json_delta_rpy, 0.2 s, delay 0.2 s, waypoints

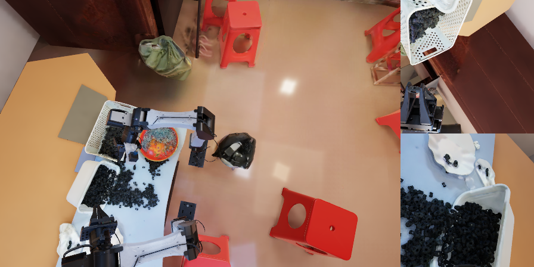R 297 -28 267, 24 82 -52, 76 17 63, 22. L 294 162 362, 57 -67 -47, 78 26 57, 9. Camera -53 49 1115, 5 -29 -96, -98 -19 0

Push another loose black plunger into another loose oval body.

{"right": {"position": {"x": -0.3, "y": 10.2, "z": 60.6}, "rotation": {"roll": 13.4, "pitch": -10.4, "yaw": 6.4}, "grip": 0.00}, "left": {"position": {"x": -11.2, "y": -63.2, "z": 2.4}, "rotation": {"roll": -0.3, "pitch": -1.0, "yaw": -7.2}, "grip": 0.00}}
